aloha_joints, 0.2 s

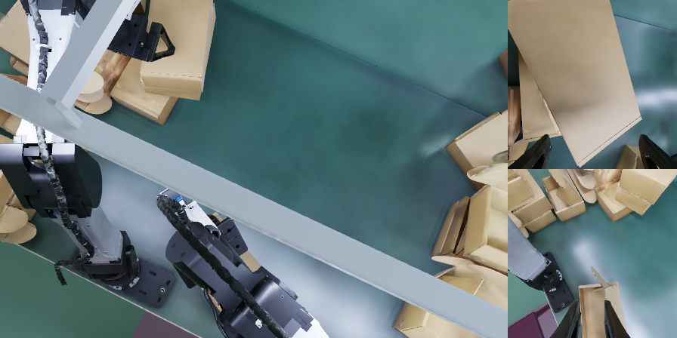R joints 74 75 75 -47 7 14, 116 113 258, 30 62 -72, 86 -50 -7, 25. L joints 27 106 106 -80 29 20, 371 328 213, 35 -36 -87, 0 -92 38, 83. Camera 60 -22 1063, 22 10 -97, 43 -90 0
[0.469, 1.846, 1.842, -1.397, 0.499, 0.358, 0.89, 1.300, 1.312, 1.317, -0.822, 0.121, 0.240, 0.26]

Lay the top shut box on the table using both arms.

[0.469, 1.840, 1.835, -1.390, 0.503, 0.359, 0.89, 1.183, 1.346, 1.328, -0.652, 0.027, 0.173, 0.23]
